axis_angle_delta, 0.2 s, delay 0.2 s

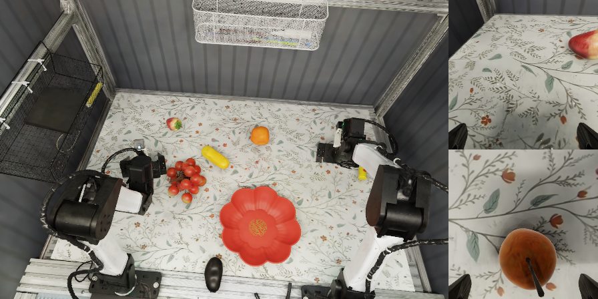R 468 -341 40, 44 -4 -90, -7 -100 0, 96. L 396 336 58, 85 31 -42, 29 -95 -10, 96. Camera -80 20 905, 53 3 -84, 8 -100 1

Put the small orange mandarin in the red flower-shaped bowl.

right position: 2.0 -0.2 -2.1; rotation: -0.01 -1.00 0.00 1.9
